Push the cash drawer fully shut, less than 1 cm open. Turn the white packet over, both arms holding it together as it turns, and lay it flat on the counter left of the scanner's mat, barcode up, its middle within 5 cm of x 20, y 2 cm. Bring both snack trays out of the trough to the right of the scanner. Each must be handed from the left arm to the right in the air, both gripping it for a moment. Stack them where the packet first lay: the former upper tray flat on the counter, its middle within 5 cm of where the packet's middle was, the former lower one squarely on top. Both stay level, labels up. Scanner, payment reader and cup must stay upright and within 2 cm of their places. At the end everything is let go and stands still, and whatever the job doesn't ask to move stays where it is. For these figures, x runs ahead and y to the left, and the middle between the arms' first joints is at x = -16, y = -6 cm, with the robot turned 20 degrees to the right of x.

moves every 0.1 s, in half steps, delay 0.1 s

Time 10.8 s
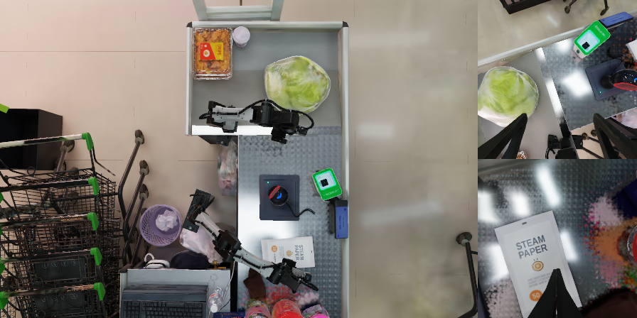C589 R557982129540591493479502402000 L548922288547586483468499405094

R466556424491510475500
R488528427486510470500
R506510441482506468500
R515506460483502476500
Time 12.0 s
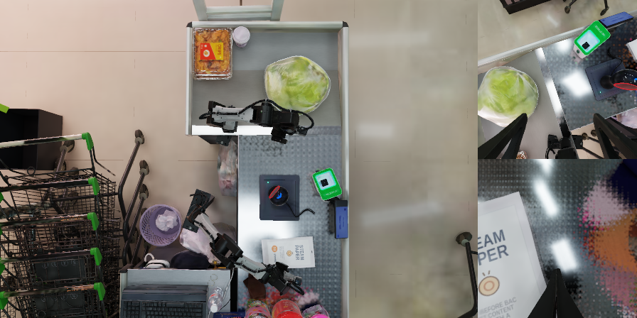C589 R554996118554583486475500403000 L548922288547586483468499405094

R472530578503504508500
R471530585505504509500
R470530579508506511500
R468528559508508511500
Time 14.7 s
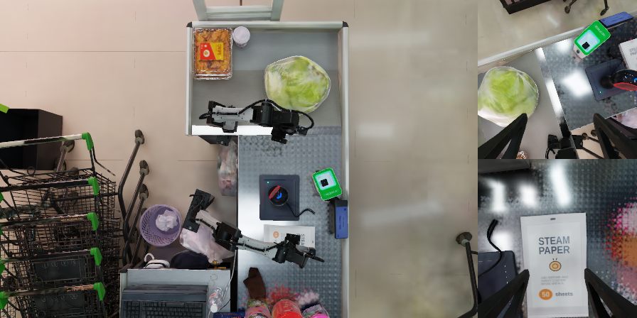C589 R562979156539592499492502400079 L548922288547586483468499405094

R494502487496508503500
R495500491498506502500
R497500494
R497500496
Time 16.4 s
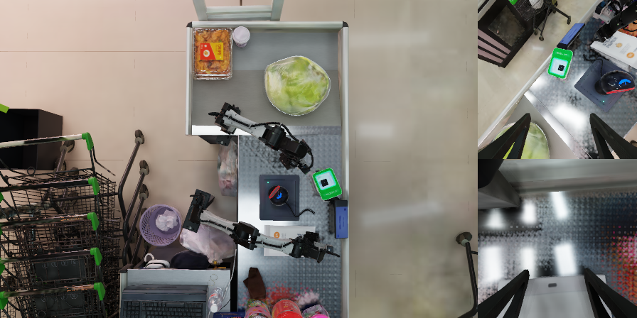C589 R591996154553585495492499400079 L561922252554576463423525441082

R519532510503496492500 L522510380513550460500
R513534510503496494500 L510516378511550460495
R510536511 L503516374509550458500
R476536515502494500500 L492518376506550457495
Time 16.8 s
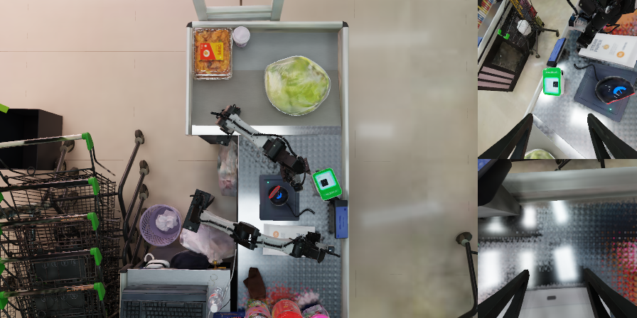C589 R593996154556583495492499400079 L560926233553570452415540466076

R442536520502492502500 L486518377506550455500
R410536524503490508500 L474522378504548455495
R392534524502486514500 L468520381502548453500
R390534525502484516500 L456526385498546454500
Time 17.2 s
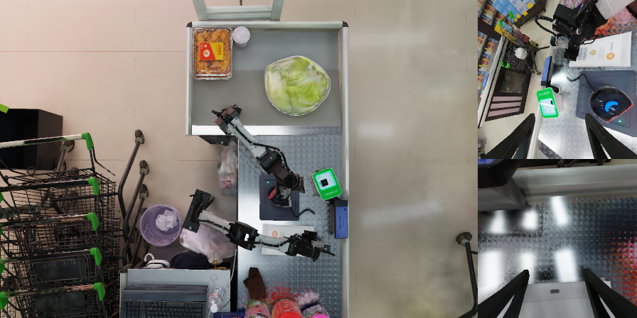C589 R586996157559580496494500400079 L553933216549564441417555491070

R384534522502482518500 L447528388496546452500
R381534518502482518500 L435528394493546450494
R377534518503482520500 L428522399491546449494
R375532517501482520500 L421518408487544449494
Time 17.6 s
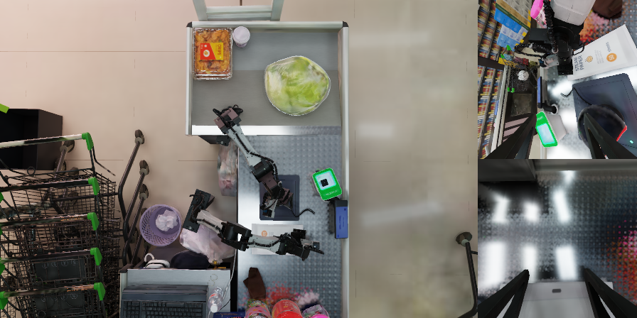C589 R573996159557582500500500400079 L540944201542558430428569513064

R373532515501482520500 L416518414485544450500
R371530513501482520500 L411522425481542450500
R372530511501482520500 L408524432479540450500
R370530509499484520500 L405528440478538453494
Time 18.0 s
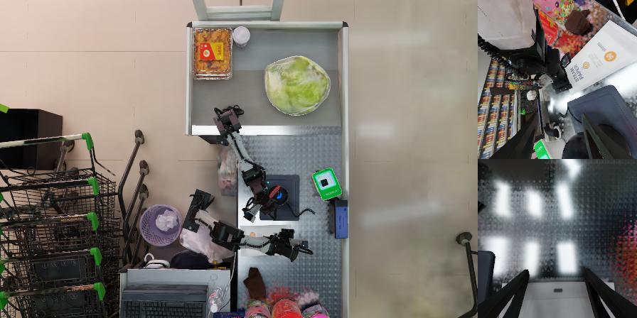C589 R558996159554584503505500400079 L523955191534549420448581528062

R368528510499484522500 L402528446476538455494
R374528509499486522500 L401534455476536457494
R380528508499488522500 L400538461476534457500
R398528510501490520500 L398538465474532459500
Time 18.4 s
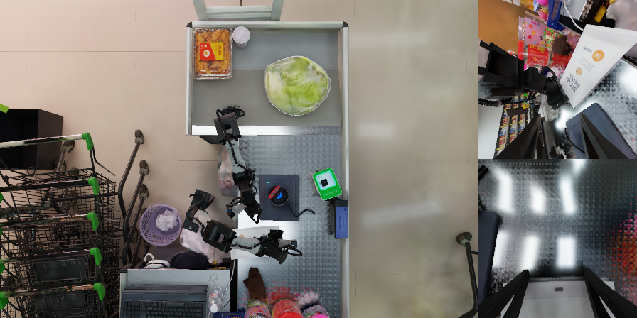C589 R545996159551586504509500400079 L506966186523541412470589533054

R413526512501490520500 L397536469472532459500
R431526513500492518500 L409534470471526464500
R441526514502492518500 L423530468470520470500
R450488515502494518500 L443526465471512476500
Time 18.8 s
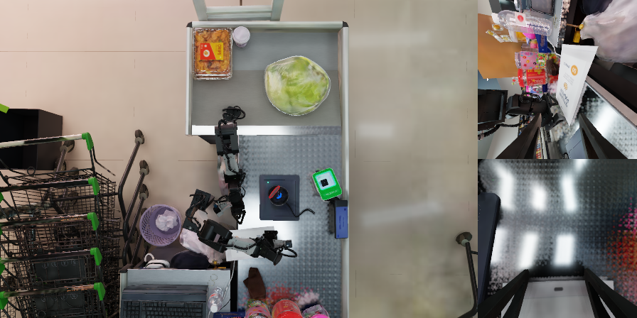C589 R541996158550586505511499401079 L489980182512534407490594533054

R457450514502496518500 L457522467472506484500
R454412504502502516495 L470520470472500488500
R464378489499510506495 L476522471473496492500
R456362472498520500488 L482520472475496493500
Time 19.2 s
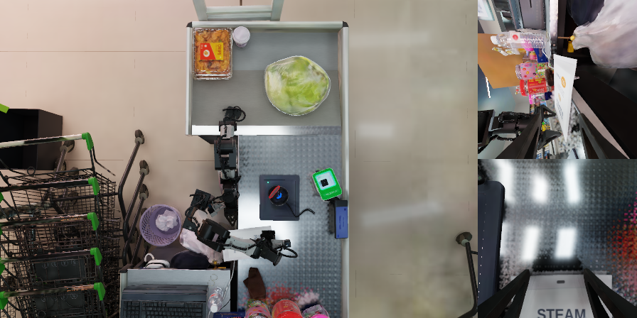C589 R537990159542591506510502401075 L482990179510528405497596528054

R444368459498528500491 L484516470473496496500
R429382455500536502486 L490500467473496497500
R425390455503538504490 L490492469473496497500
R433402465503534504490 L493488475478496499500
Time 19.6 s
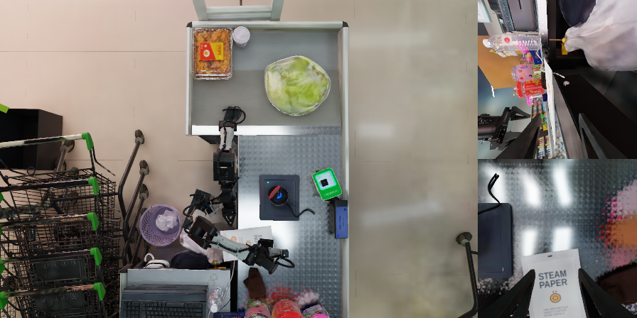C589 R530972151542591498494500400057 L481998177511524404498597524054

R441410469502530502494 L493488479480498499500
R453432484500522502495 L496488484484498498500
R461450493500516500500 L496488486486498500500
R474462499500510498500 L496484488488498500500
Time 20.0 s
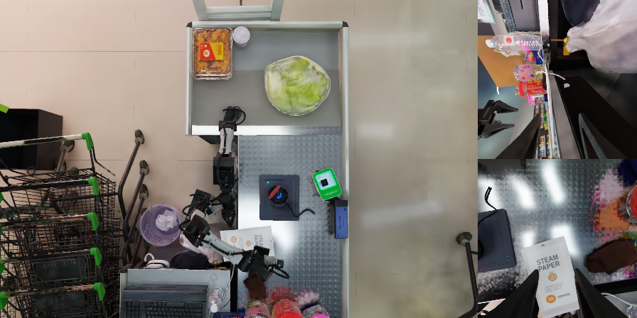C589 R524963146539592494482501402050 L480999176512521403498598521054

R482466500497506496500 L494484489488498500500
R488466500497504494500 L494484489490498499500
R492466499495502493500 L494486489490498499500
R492466499495502493500 L494488489490500499500
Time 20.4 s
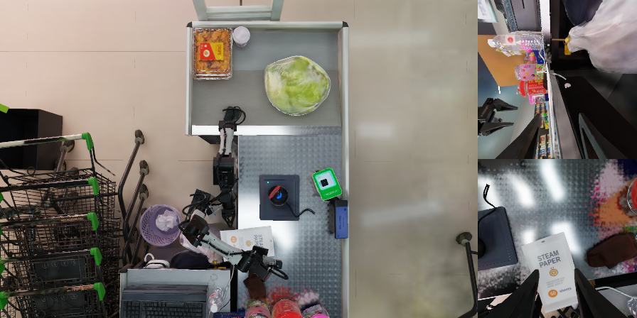C589 R523963146538593495480502402050 L480999175512519403498598519054

R494466497495502493500 L495488491492500499500
R494466499495502493500 L495490491492500499500
R494466499495502491500 L495490491492500499500
R494468499495502491500 L495488491492500499500
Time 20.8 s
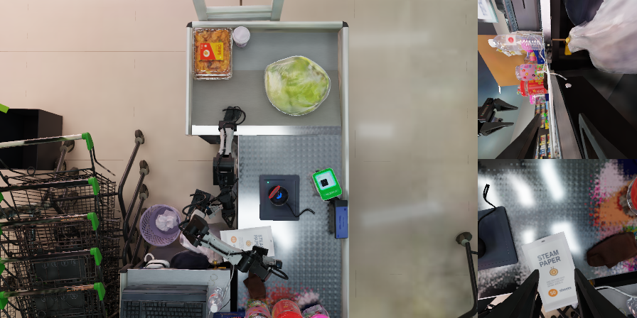C589 R523963146537593494480502402050 L480999175512519403498598519054

R494468499495502493500 L495488491492500499500
R494468499495500493500 L495490491492500499500
R494468499495500491500 L495488491492500499500
R494468499495500491500 L495488491492500499500
R494468499495500491500 L495490491492500499500
R494468497495500491500 L495488491492500499500
R494468497495502491500 L495488491492500499500
R496472499495500493500 L495488491492500499500
R498480500497500494500 L495488491492500499500
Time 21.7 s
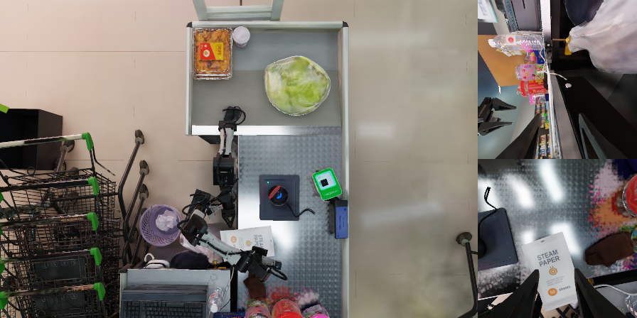C589 R522961146539592493479501402050 L480999175512519403498598519054

R498484500 L495488491492500499500
R498484500 L495490493494500499500
R498484500 L497494496
R498484500
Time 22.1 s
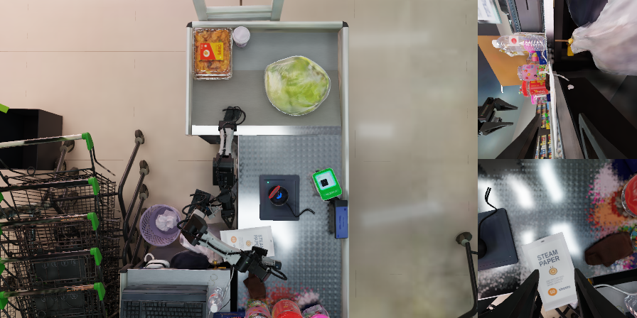C589 R522961146539592493479501402050 L480998174512517402498599517054

R498484500
R498484500
R498488500
R498494500
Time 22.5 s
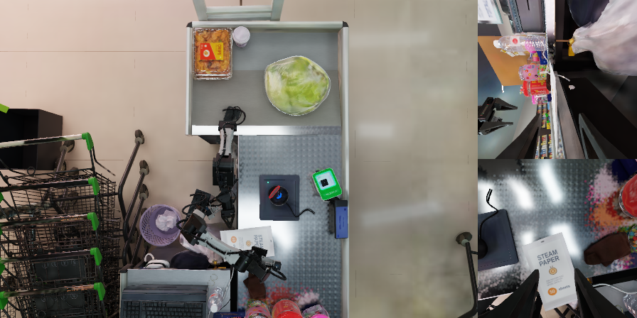C589 R522959146540591492479501402050 L480998174512516402499599516054

hold
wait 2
R528468512494482485500 L499500478496500501500
R554436523490464471500 L500500456492502499500
R579406532484448458500 L500500439488502500500
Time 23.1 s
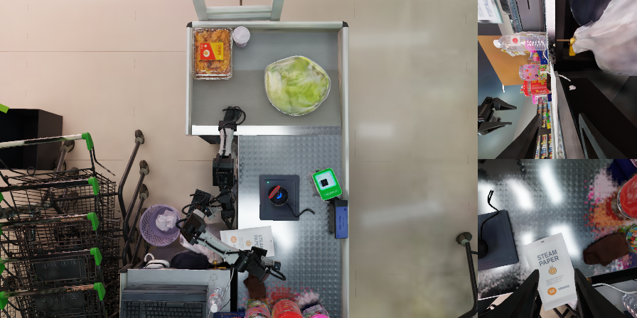C589 R523958146543590493482500402050 L480998171513514402499599514054

R595384534481440448500 L502500439488502500500
R601384543478434442500 L503500447490502499500
R599388547476432441500 L504500451492504499500
R594396552474432441500 L505502465496504499500
